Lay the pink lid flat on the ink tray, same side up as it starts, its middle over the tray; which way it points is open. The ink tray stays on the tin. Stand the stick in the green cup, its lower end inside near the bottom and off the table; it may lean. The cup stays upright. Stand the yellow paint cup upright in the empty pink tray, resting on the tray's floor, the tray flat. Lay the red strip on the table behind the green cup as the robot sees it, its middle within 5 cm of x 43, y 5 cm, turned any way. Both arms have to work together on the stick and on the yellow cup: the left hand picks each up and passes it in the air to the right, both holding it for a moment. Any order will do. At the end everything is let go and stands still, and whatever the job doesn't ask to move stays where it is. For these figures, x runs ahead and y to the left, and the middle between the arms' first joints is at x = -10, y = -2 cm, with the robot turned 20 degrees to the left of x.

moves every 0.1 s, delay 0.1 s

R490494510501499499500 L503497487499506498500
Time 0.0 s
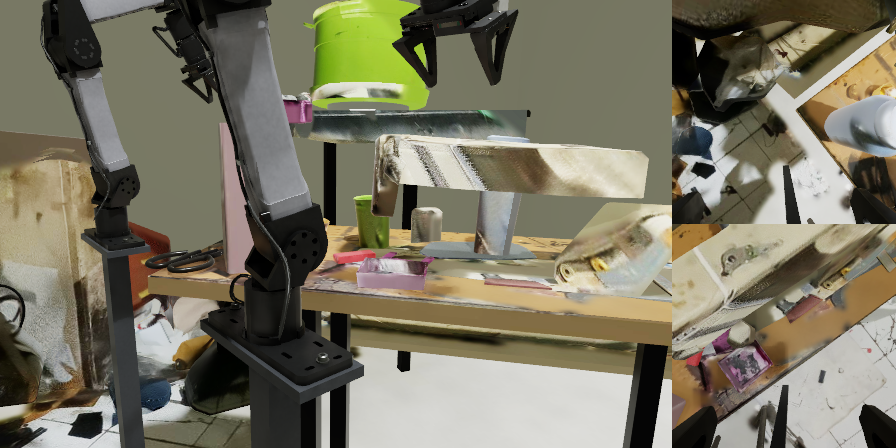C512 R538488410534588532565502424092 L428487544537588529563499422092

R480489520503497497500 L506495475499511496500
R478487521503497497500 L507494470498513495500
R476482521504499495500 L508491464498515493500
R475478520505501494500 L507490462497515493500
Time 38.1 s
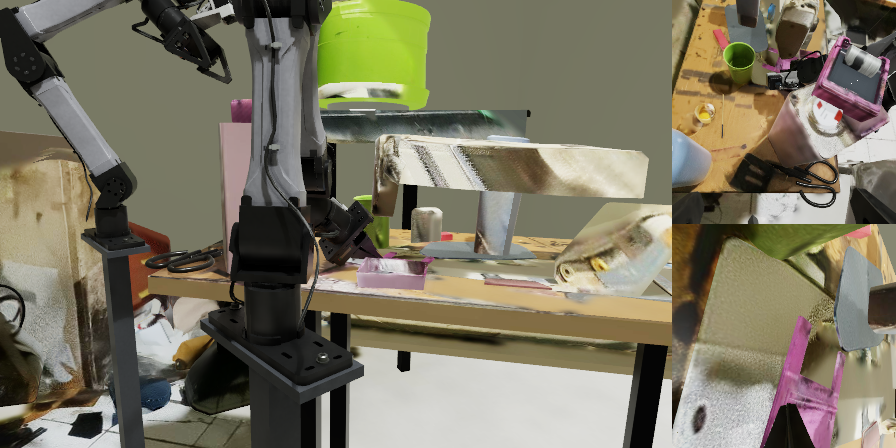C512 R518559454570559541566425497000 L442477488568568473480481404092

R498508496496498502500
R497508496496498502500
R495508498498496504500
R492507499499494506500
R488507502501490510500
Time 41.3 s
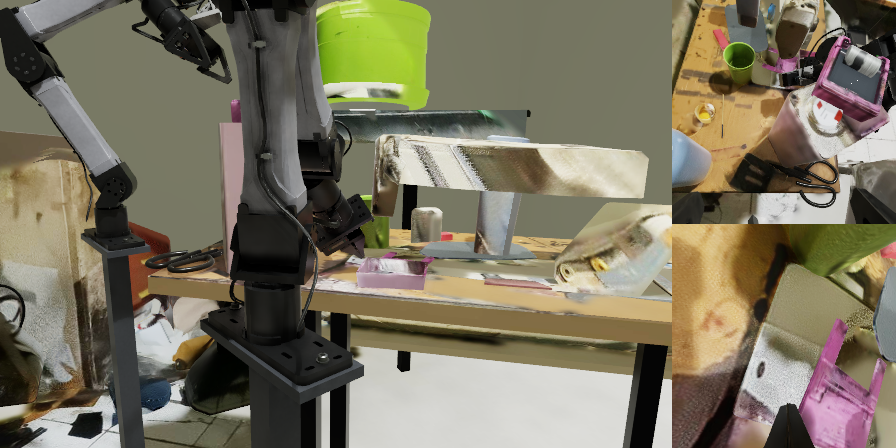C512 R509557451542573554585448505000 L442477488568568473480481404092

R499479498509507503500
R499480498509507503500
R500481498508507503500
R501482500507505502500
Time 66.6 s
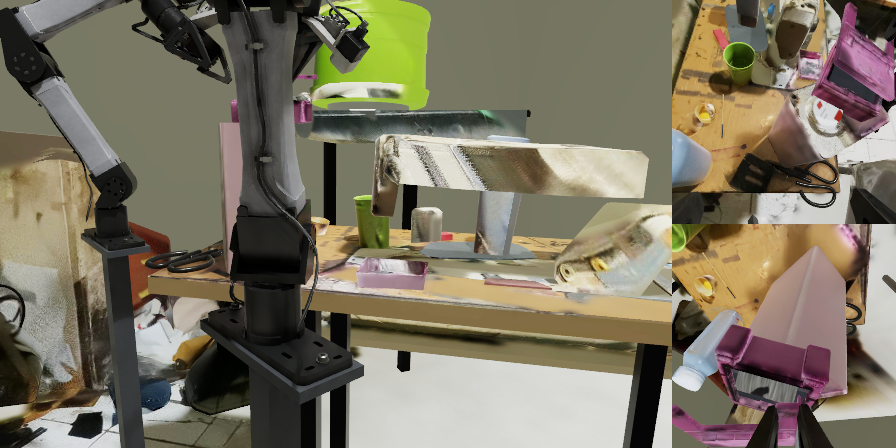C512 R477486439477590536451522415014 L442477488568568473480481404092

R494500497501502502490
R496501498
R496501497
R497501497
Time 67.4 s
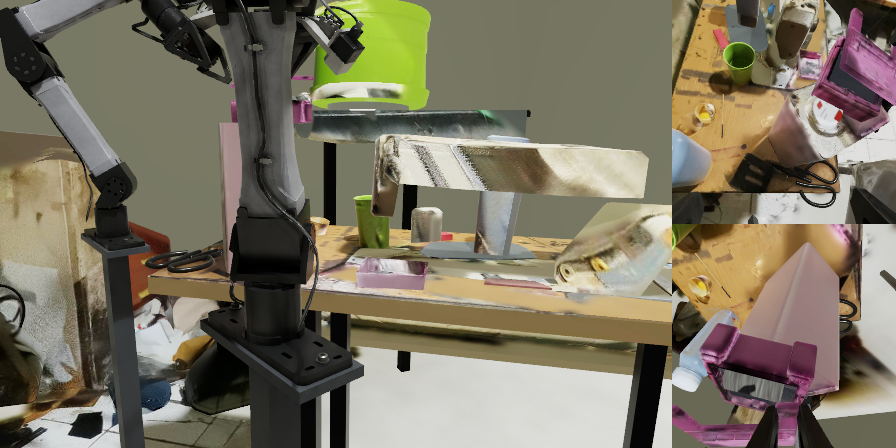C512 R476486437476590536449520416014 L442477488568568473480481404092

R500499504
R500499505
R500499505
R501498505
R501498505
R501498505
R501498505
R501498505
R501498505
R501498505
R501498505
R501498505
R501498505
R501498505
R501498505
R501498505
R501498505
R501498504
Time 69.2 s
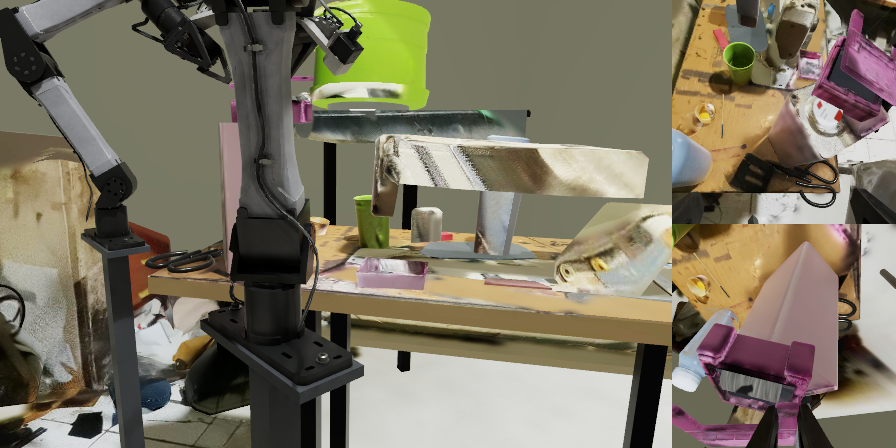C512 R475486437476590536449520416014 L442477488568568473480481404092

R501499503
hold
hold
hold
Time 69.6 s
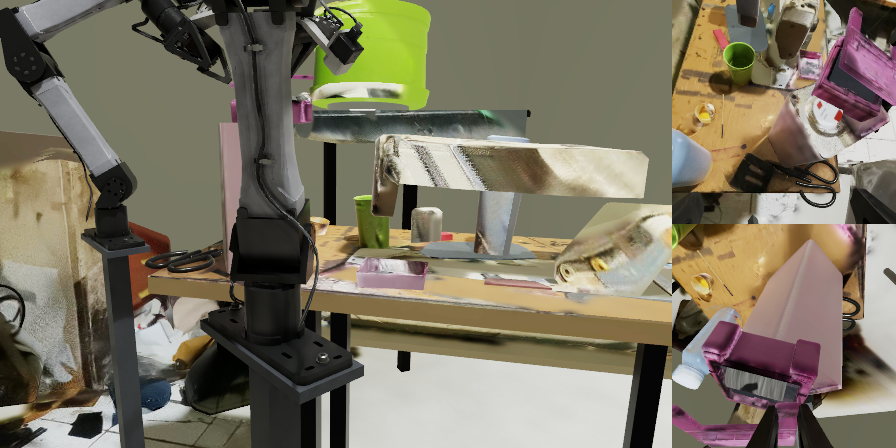C512 R475486438476590537449521417014 L442477488568568473480481404092

hold
R499503500
R498506500
R498509500
R497508499
R497507499
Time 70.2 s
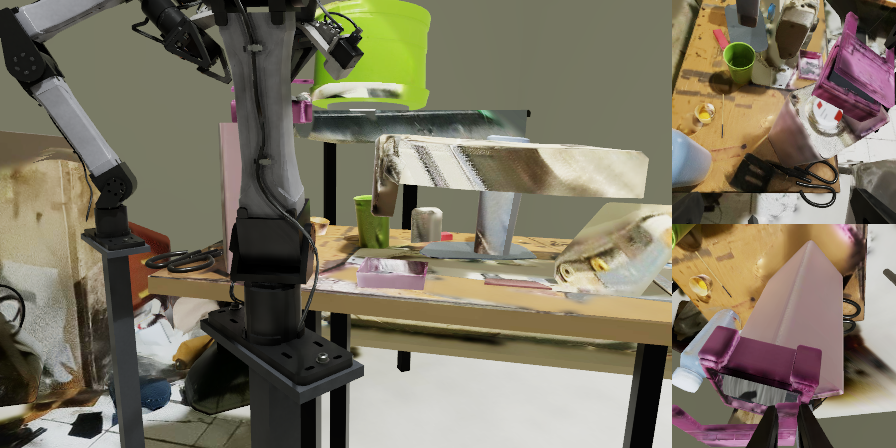C512 R475488438476590537449521416014 L442477488568568473480481404092

R498507499
R498505499
R499504500
R499503500
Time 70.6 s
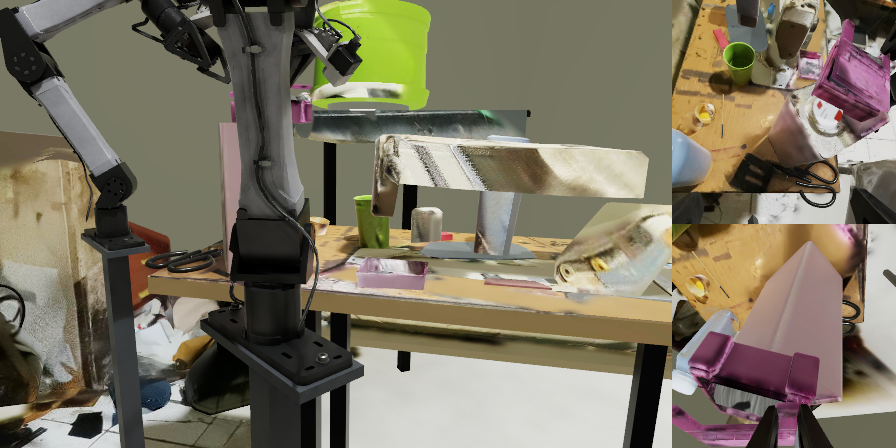C512 R475490438476590537450521416014 L442477488568568473480481404092

R499503498
R499503498
R499503498
R499503498
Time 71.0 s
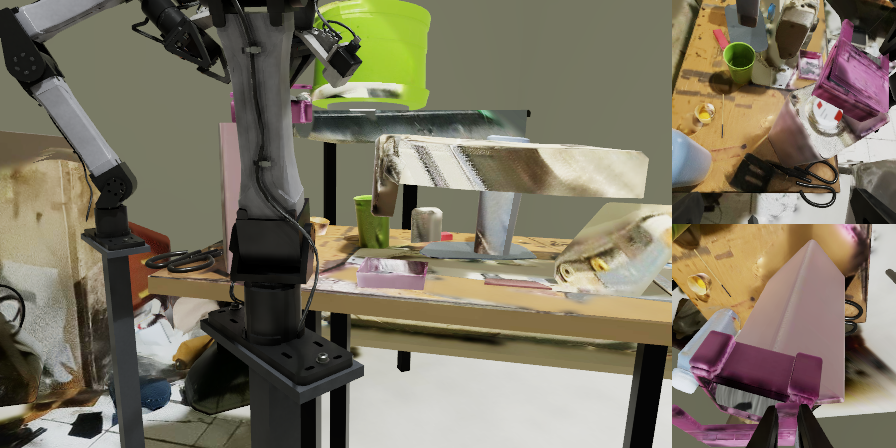C512 R475490439476589538450522416014 L442477488568568473480481404092

R499503498
R499502498
R500502498
R500502498
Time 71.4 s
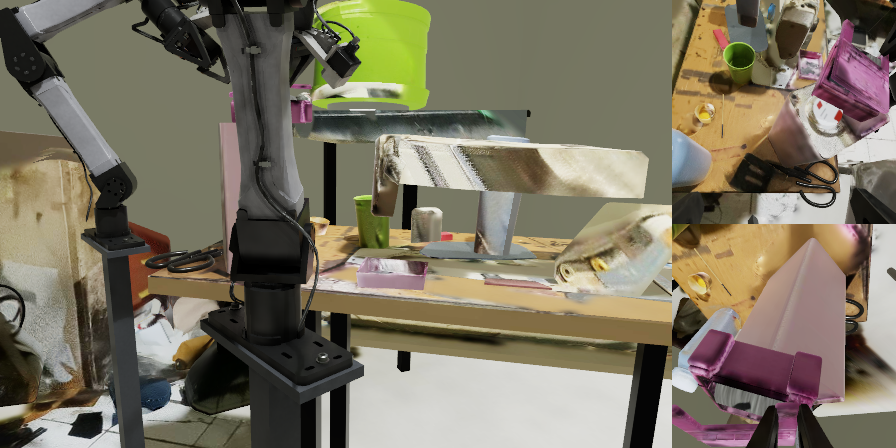C512 R474490439476589539450522417014 L442477488568568473480481404092

R501502498
R501502498
R501502498
R501502498
R501502498
R501502498
R500502498
R500502498
R500502498
R500501498
R500501499499500500514
R500501499499500500510
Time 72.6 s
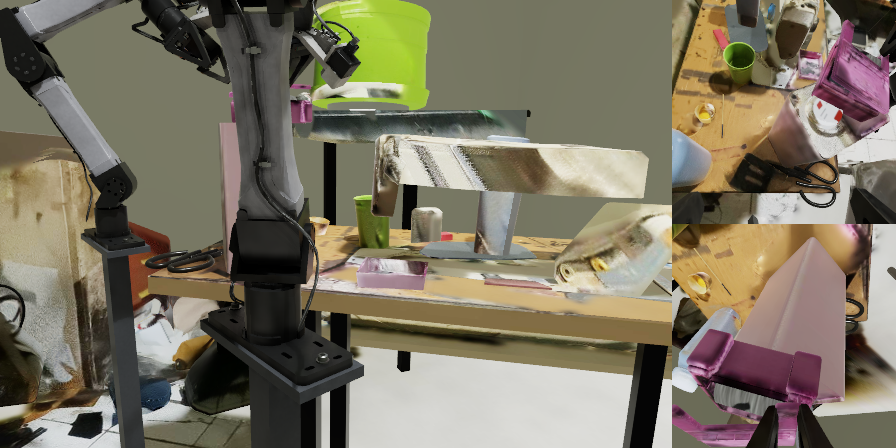C512 R474490439476589539449523417015 L442477488568568473480481404092

R500501499499500500508
R500501498
R500501498
hold
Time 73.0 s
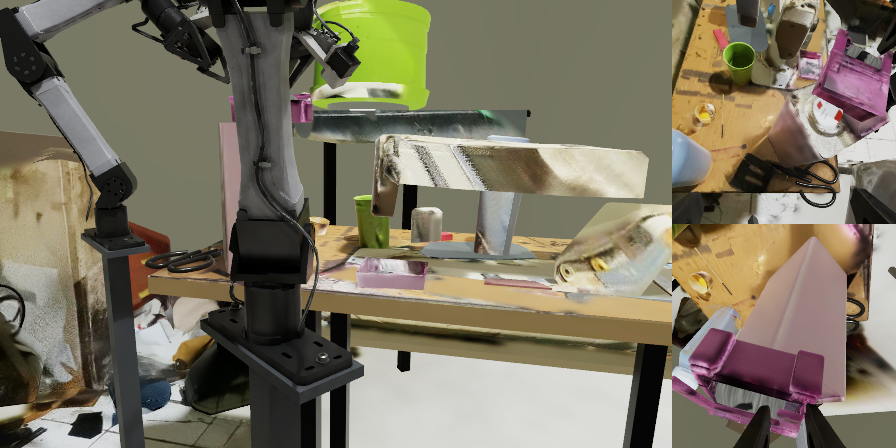C512 R474490439476589539449523417024 L442477488568568473480481404092

R500498498 L510503501501493504500
R500494499 L519506502501486507500
R500489498500500500500 L527507504501479510494
R500484499501500500500 L533506510501473509494
R503477501507496497500 L534505514502469509488
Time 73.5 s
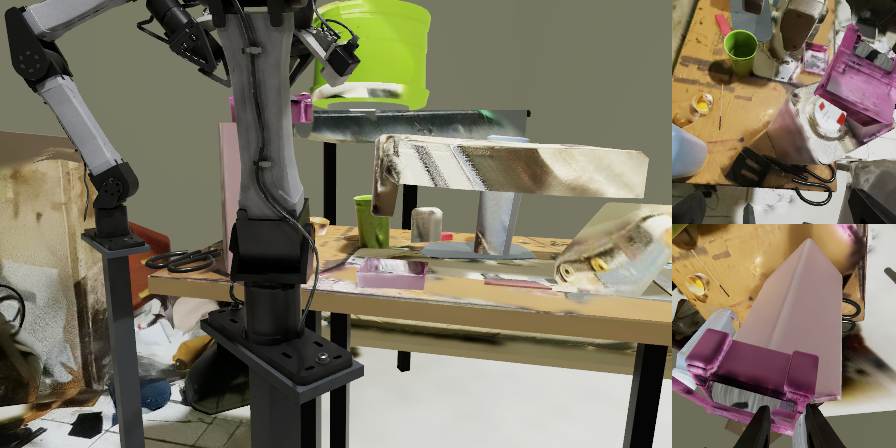C512 R474490438476590537449521416024 L445480485563574478489480403088

R506470504514493495500 L533505515503468508489
R508471506518488492500 L531503515503468506488
R509471508520484489500 L529505515503468507488
R511470508522481487505 L528510515503468509488
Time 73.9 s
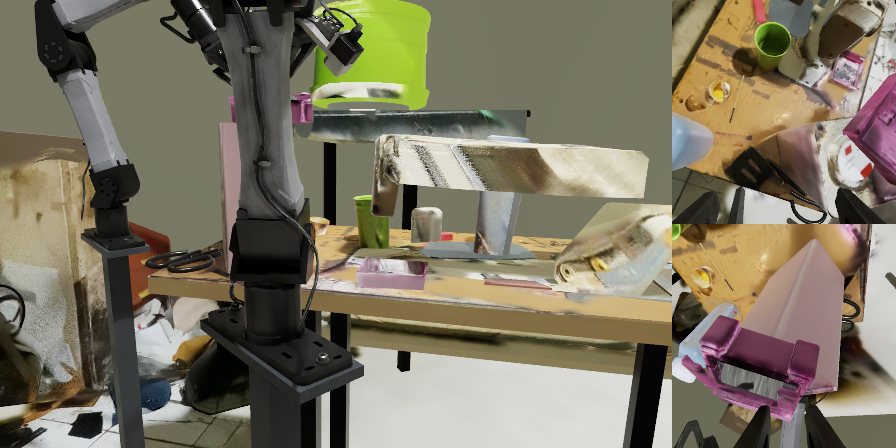C512 R475486437477589540455526415024 L457484486557582494516481403070

R511467508524479486505 L527513514504469510488
R511468509525478486505 L524517513504469511488
R510468510526477486500 L521519512504469511488
R509470512527476486500 L520522512505469511488
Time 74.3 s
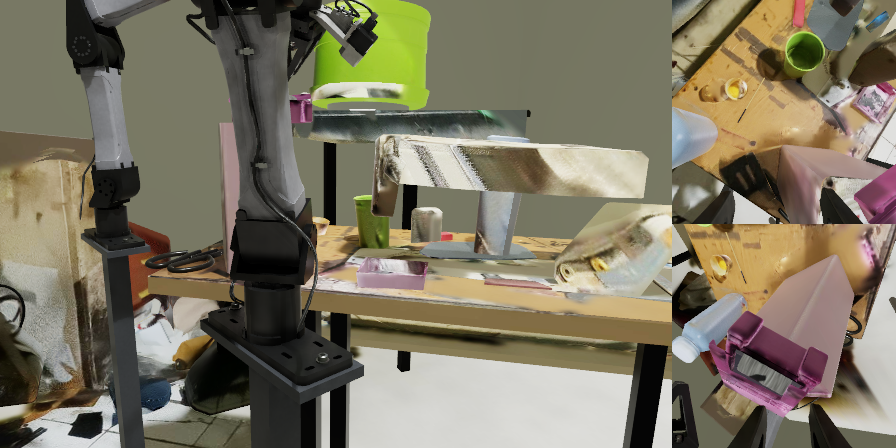C512 R479483436479587545473539412029 L468488488548587508542485411052

R509472515527475485500 L519525513506470511488
R508476516527475485500 L518531514507470510488
R508480516526475485500 L516535515508471510488
R505481516522480488500 L508526513507477508492
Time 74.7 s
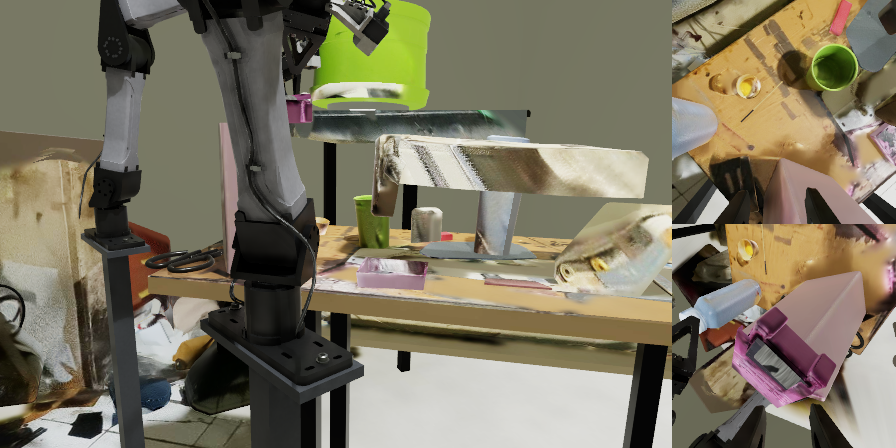C512 R482481436478582553494553416029 L477497489535591521566492425033

R505480516523481488505 L508525514508479506500
R505480516523481488505 L509526515509479506500
R507481515522483488500 L509526514509481506500
R506479515523483488500 L509533516510481506500
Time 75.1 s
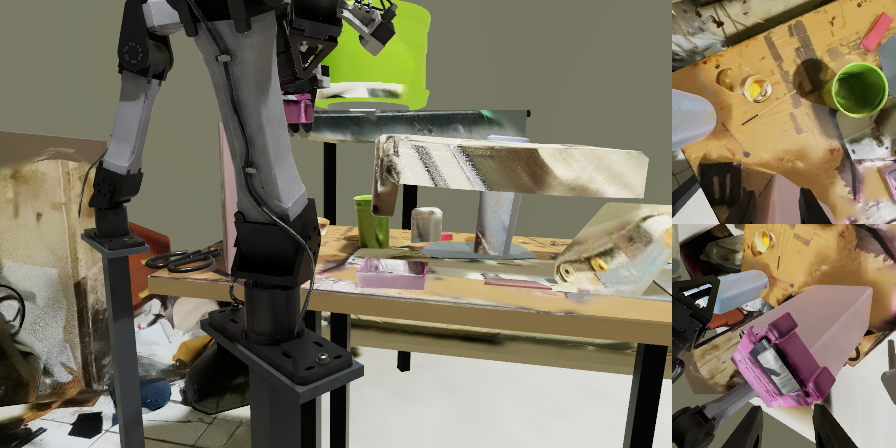C512 R484481436475578557510561421033 L483506491526592529579497439028

R506480515524482487500 L507536518512481506500
R506480514523483488500 L507534519512482505500
R506479514523482487500 L505539521513482504500
R506479515524482487500 L504542523514482503500
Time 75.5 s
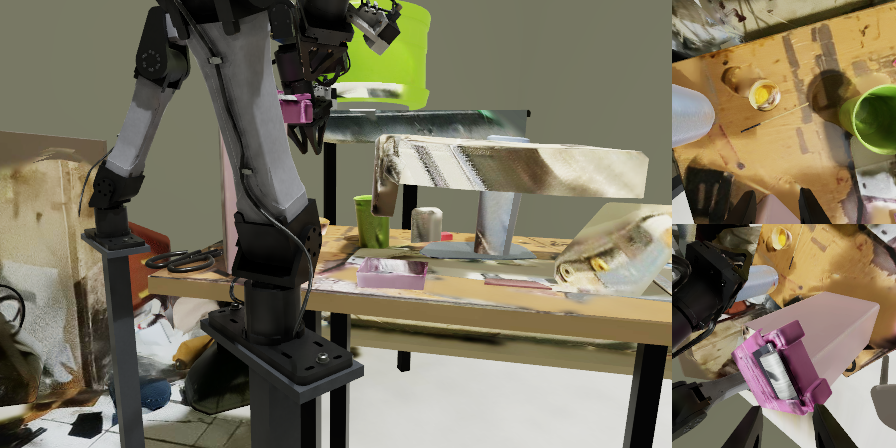C512 R486482437472574561523567430033 L486517493515591538588505453028

R507481514524482486500 L502544525515482501500
R505481513521486489500 L501533521513487501500
R504479513521486488506 L497533524514487500500
R504479513522485487506 L494533529515487498500
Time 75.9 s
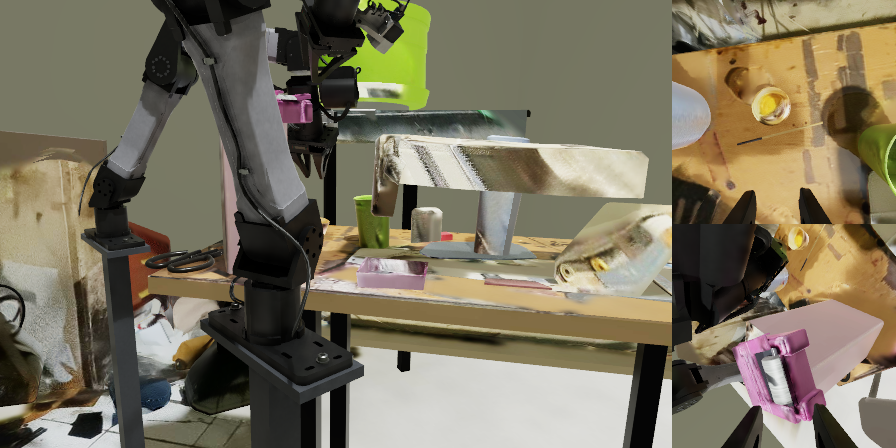C512 R488482438469570564535571439035 L488529497509588546594508466028

R506480513523484487500 L491539534516486498500
R506480512521487489500 L493528529513489498500
R505480512521487488500 L497523528512491497500
R505481512520487488500 L498522526511493498500
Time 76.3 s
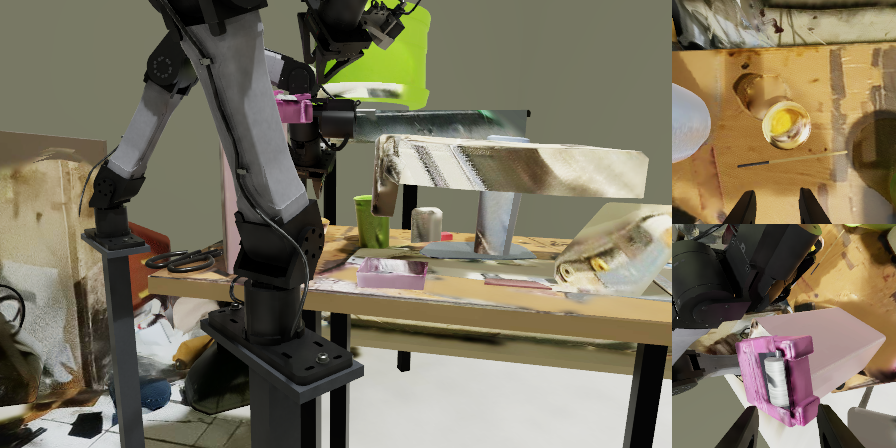C512 R489482438467566567545574449039 L486539502505585553597508477028

R506482512520487488500 L494525526510495500500
R506482512519488489500 L494524525510495501500
R506483512518489490500 L494520522509496501500
R508484513520486488500 L495513518508497502500
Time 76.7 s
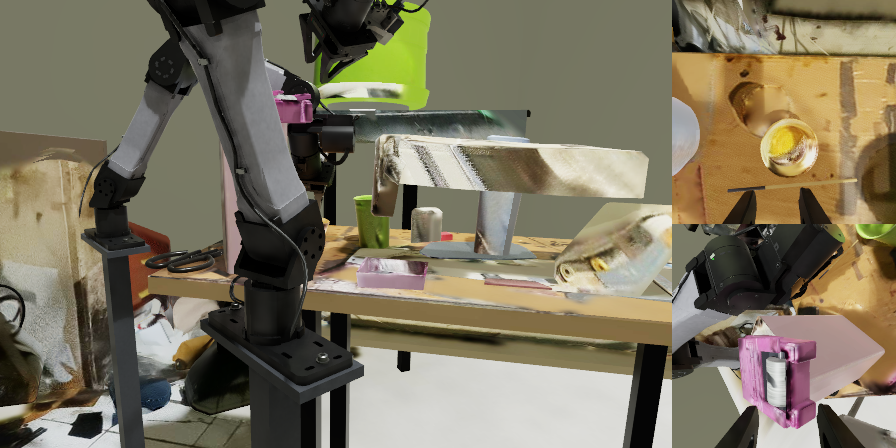C512 R490482439464563569553574459039 L486545507506583556598506481028

R510486513522482486500 L494509514508498503500
R512487514524480485500 L493506513507498504500
R511489514524478485500 L491507513507498505500
R507488511521482487500 L490507512507498506500
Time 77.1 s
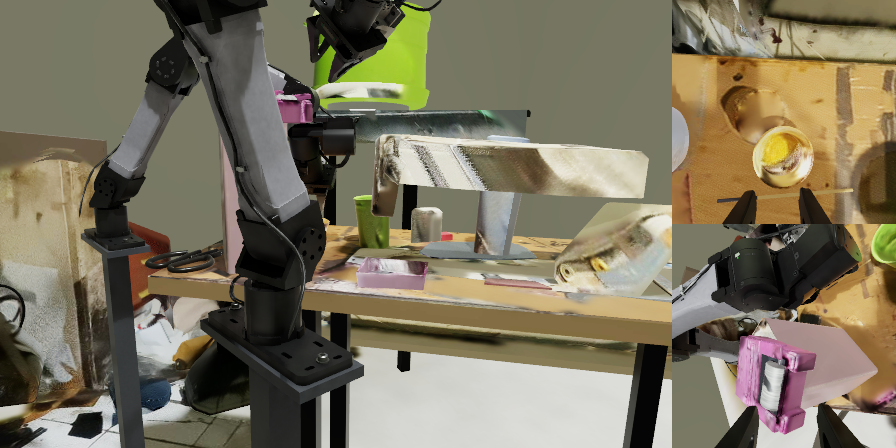C512 R493482440461558571563573475039 L487546508508582556598503482028

R505488509521482487500 L489507512507498506500
R505488508521481487500 L490506511506499506500
R505489507519484490500 L491503508505499505500
R503488507515488493500 L493500505503500503500
